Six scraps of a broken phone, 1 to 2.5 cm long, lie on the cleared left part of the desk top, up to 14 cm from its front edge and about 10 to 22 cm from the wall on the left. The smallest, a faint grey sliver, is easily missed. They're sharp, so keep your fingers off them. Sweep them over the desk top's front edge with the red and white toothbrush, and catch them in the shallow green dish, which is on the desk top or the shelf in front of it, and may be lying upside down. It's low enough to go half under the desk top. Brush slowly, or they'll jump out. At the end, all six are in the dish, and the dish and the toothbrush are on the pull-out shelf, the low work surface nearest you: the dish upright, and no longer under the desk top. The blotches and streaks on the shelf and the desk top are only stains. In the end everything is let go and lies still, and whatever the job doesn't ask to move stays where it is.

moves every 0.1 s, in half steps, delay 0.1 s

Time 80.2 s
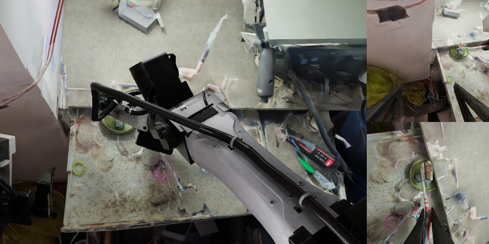C569 R499667311477591533526473593010 L445659288510558581599502487091

R504484480504506499491
R505486488506506498491
R506488489506506498491
R508490491504504499491
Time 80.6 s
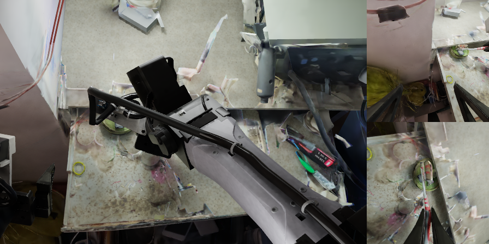C569 R498667310477591533526473593010 L445659288510558581599502487091

R508488491504504499491
R506488492504504499491
R505488493504504499491
R502494496
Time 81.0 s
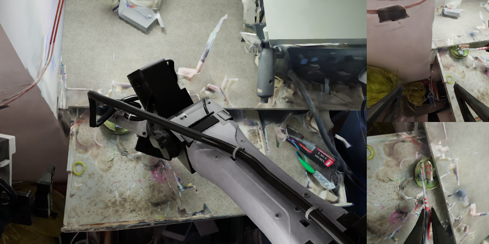C569 R499666309477591535526471592010 L445659288510558581599502487091

hold
hold
hold
hold
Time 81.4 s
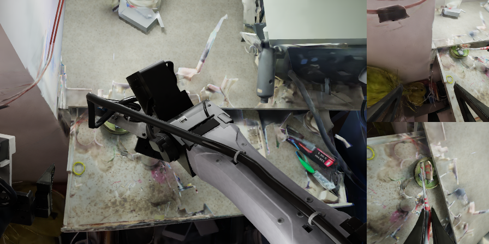C569 R499665308478591536527471592010 L445659288510558581599502487091

hold
R511490491497500503491
R523480480494500502491
R552484468485500507491
R574494460478500514491
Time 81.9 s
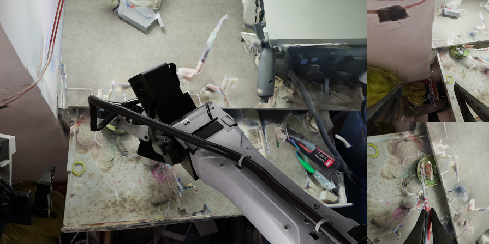C569 R501664306478591535528472592010 L445659288510558581599502487091

R591514459470498518491
R590524454467496520491
R576540456467492523491
R568550460468490525491
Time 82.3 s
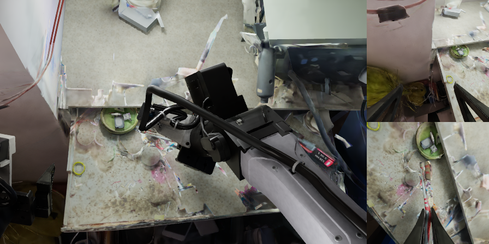C569 R517665300474594523534487593010 L445659288510558581599502487091

R546550468479488518491
R530550474486488515491
R510550481491488511491
R502548487494490508491
